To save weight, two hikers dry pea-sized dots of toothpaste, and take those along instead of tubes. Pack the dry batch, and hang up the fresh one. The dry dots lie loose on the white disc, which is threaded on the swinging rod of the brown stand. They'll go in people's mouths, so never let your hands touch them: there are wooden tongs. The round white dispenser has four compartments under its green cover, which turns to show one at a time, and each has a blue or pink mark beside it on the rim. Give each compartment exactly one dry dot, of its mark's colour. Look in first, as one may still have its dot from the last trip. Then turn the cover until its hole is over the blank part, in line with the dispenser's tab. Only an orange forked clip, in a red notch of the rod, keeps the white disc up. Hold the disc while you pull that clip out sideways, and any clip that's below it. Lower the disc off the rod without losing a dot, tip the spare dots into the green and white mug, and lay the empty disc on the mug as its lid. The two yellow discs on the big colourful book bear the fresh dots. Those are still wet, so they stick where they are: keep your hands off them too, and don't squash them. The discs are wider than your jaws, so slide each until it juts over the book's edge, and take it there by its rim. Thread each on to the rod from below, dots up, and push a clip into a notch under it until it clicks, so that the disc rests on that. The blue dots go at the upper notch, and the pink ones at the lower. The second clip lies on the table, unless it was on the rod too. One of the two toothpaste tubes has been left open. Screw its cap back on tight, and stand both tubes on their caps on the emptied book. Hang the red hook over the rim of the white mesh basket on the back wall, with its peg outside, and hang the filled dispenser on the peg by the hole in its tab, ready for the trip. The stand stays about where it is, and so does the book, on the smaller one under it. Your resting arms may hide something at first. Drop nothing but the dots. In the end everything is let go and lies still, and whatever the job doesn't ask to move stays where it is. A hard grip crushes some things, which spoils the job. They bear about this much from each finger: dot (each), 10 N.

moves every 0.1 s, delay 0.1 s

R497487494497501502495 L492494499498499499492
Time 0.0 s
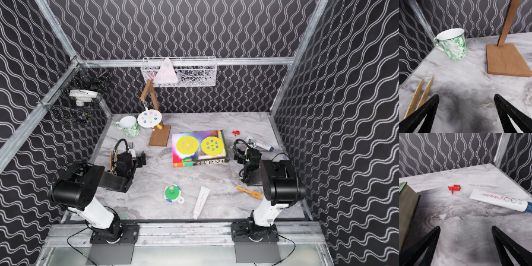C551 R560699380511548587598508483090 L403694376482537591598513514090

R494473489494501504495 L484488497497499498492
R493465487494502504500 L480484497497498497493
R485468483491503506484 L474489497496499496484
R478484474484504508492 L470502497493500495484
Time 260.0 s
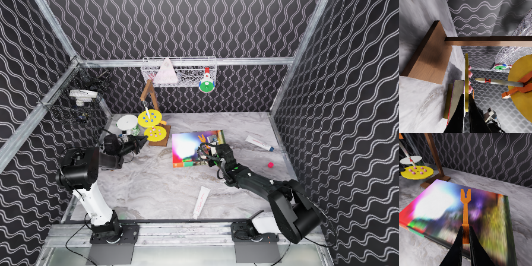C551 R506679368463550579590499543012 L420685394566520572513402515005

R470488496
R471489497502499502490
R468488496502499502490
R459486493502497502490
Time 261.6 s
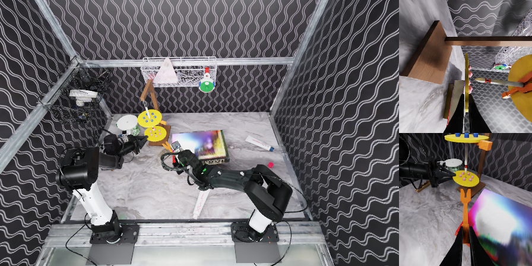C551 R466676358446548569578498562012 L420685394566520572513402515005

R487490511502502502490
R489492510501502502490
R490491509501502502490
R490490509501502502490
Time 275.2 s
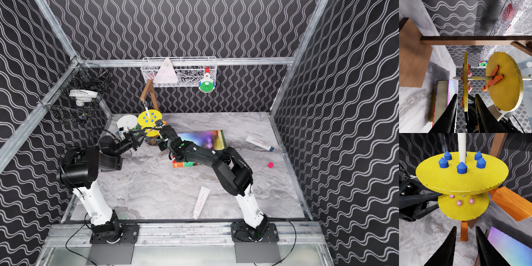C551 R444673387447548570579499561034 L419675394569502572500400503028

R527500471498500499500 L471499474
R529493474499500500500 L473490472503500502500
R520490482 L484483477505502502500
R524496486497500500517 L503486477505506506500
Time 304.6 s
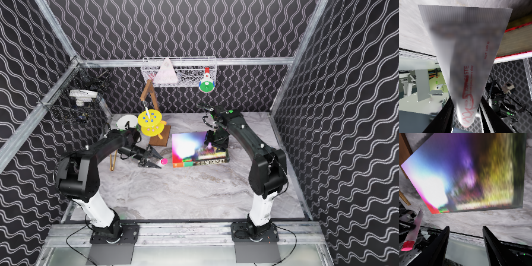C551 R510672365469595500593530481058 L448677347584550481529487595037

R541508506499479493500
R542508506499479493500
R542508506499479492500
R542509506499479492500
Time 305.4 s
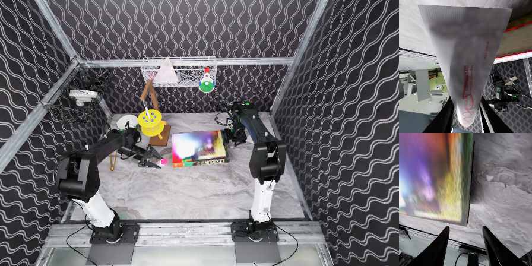C551 R536679376485599494597516516058 L448677347584550481529487595037

R543508506498479493500
R543508506497479493500
R543508506497480493500
R542509505497480493500
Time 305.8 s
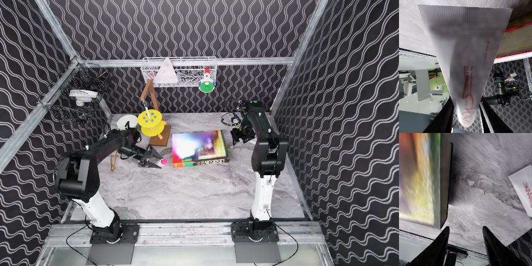C551 R550683382493599493594509533058 L448677347584550481529487595037

R542509504497480493500
R542508505497480493500
R542508506497480492500
R541508506496480493500
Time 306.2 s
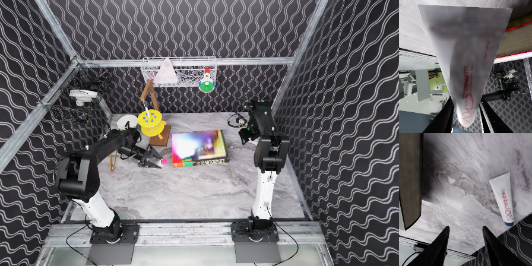C551 R563687387502600493587502549058 L448677347584550481529487595037

R542509506496480493500
R542510506496480493500
R541509504496481493500
R539509505496481493500
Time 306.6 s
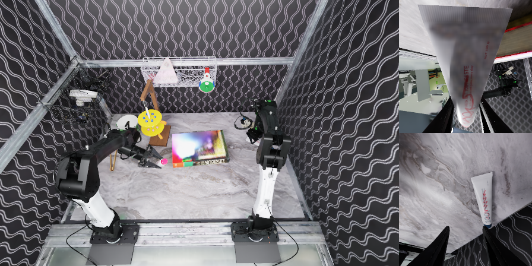C551 R576690392511599494577496564058 L448677347584550481529487595037

R535508507497482494500
R531508506498484494500
R525507504498486495500
R516504501498490497500
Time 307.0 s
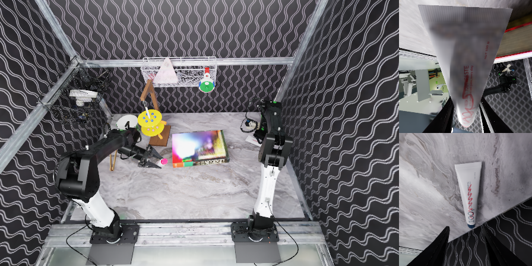C551 R587694395519598495565491575058 L448677347584550481529487595037

R510507500498494499500
R506509499498496500500
R505511498498497500500
R505512497
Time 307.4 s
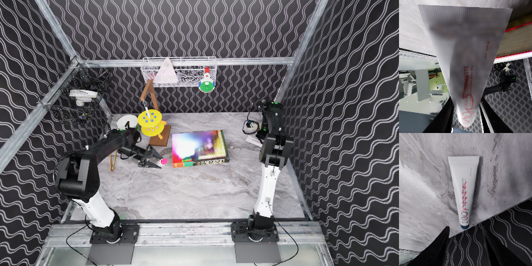C551 R590695397521598497559489580058 L448677347584550481529487595037

R504514494497499500500
R504515494497499500500
R504515493497499500500
R504511495
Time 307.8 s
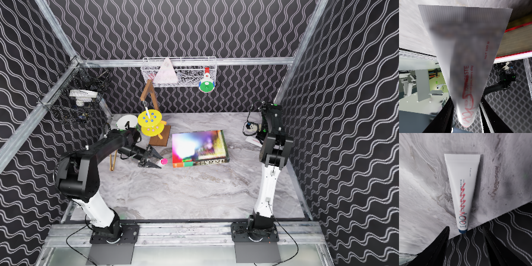C551 R591699397522597497557489581058 L448677347584550481529487595037

R503506495
R502503494
R501503493497501501500
R501503492497501501500
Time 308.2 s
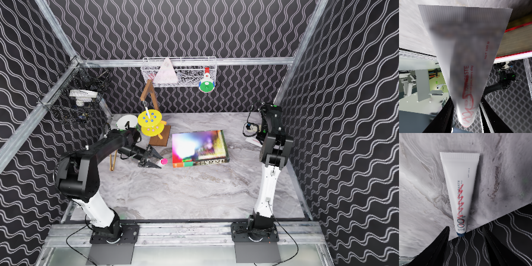C551 R592700398523597498557488581058 L448677347584550481529487595037

R501503492497501501500
R501503492497501501500
R500502493497501501500
R499501495
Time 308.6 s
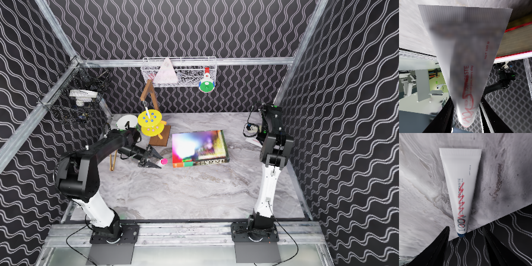C551 R592701397523597497558489581058 L448677347584550481529487595037

R498500496
R499500498
hold
hold
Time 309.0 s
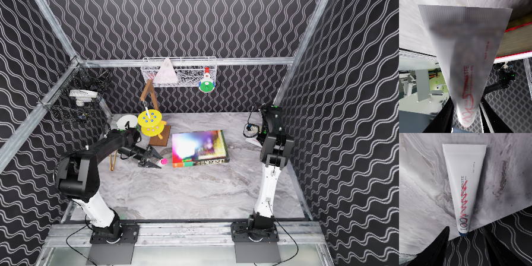C551 R592701396522597495558491581058 L448677347584550481529487595037

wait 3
R498508501 L503498500507503502490
R496517502500502500500 L507497500515505505490
R497522502 L509495501522506507490
R500521504 L510492502528506508490
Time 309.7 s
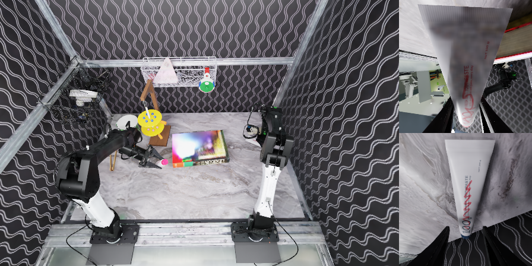C551 R592703395522597493558493581058 L449678346583553481532484593037

R502520505503501500500 L509490505530506508490
R503518506503501500500 L509491508530505508490
R502513507503501500500 L509493510530504509490
R502507507503501499500 L510494511531504509490
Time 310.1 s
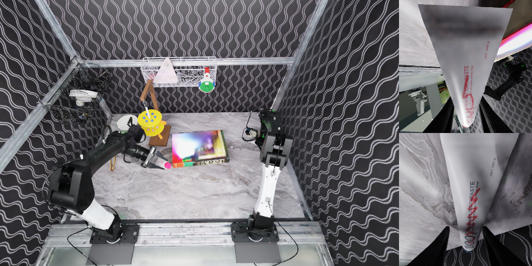C551 R592709394522597492559493581058 L453675345577562488542465584037

R502504505 L510492513532503509490
R501503504 L510490515533503508490
R501503503 L510489517533503508490
R501503503 L510488519534503507490
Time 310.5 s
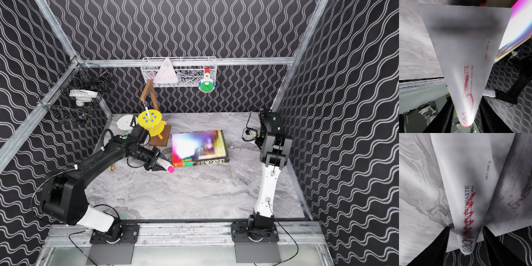C551 R592710395522597493559492580058 L456675345570571498551452571037

R500502502 L511486520535503507490
R500502501 L511485522536503507490
R500501501501500500460 L512482524537503506490
R500501500500500500460 L511480527538503506490
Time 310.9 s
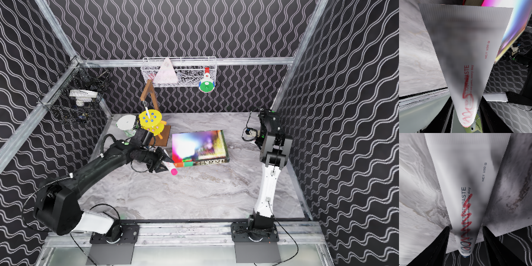C551 R592710396522597494559491580049 L460674345564576510560442555037

R500501501501500500461 L511479529538502506490
R500500501501500500465 L511477531539502506490
R500500501501500500465 L511475534539502505490
R500500500500500500465 L510472536540502505490
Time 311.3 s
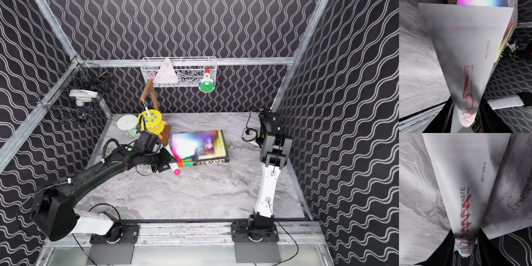C551 R592710396522597494559491580037 L463674348558577525569437535037

L509470538540502504490
L510468539541502504490
L510465540541502504490
L511463541541502504490
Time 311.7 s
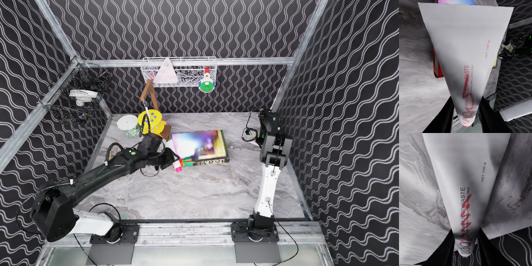C551 R592710396522597494559491580037 L465673353554574540576437514037

R503486498 L511462541541501504490
R505472496 L510463541540501505490
R499462496504501503490 L511466541539501505490
R492452497508501505490 L511466541539500505490
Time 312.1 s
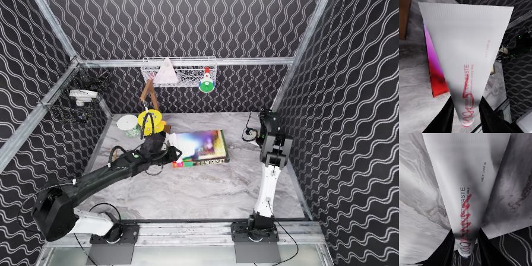C551 R593710395522597493560492580037 L467670360551565556582443492037

R478448498514502509490 L511465539539500505490
R465443501520503513490 L511463538540500504490
R470450506519503511490 L509461532533499501490
R468453512522503511490 L508461531533499501490
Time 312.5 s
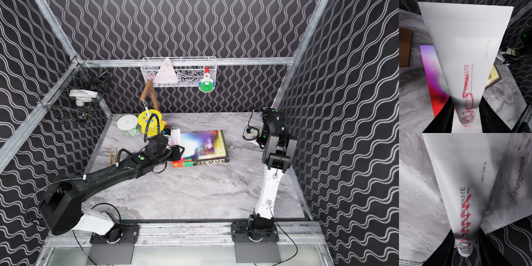C551 R588702391514599498563492577037 L470670367548556567586456475037

R463457515523503513490 L509460531534499501490
R467464512519502511490 L508463527530499499490
R462457515522502512490 L508465526531499500490
R460453517525503513490 L509463527534499501490
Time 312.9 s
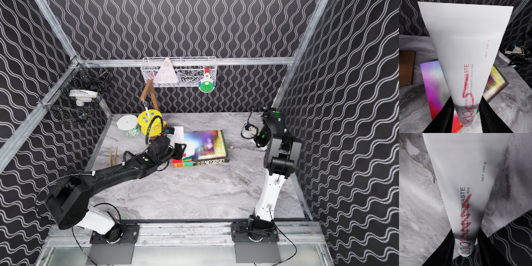C551 R581696390504599510568490573037 L472669372547547575588468465037

R466458513521502511490 L507461524530498499490
R463453515523502512490 L507462523531498499490
R461451517526502514490 L507460523534498499490
R467457514522502512490 L506461521530498498490
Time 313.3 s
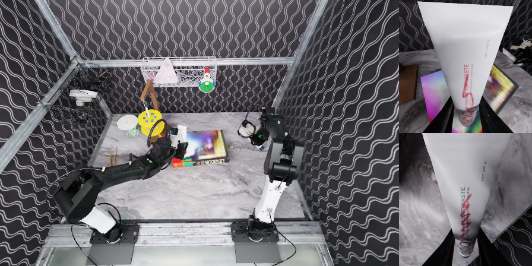C551 R572691390495597524572487568037 L474669377547537580588481457037

R463452515524502513490 L505467519529498498490
R461448518527502514490 L504467517529498497490
R466455514523501512490 L502466515526497495490
R463450515525501513490 L500475512521497494490
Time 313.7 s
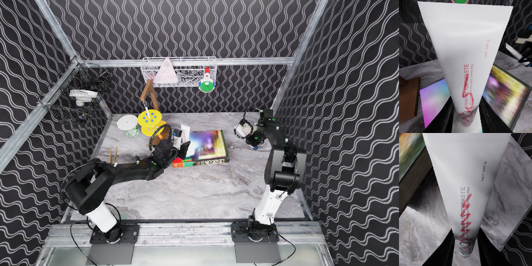C551 R563686389487592538577486562037 L477671380548527583587494451037

R461446517527502515490 L498481509518496492490
R467452514523501512490 L498478508516496492490
R464446515525500514490 L497477507513496492490
R462443517528501516490 L496478506510496494490
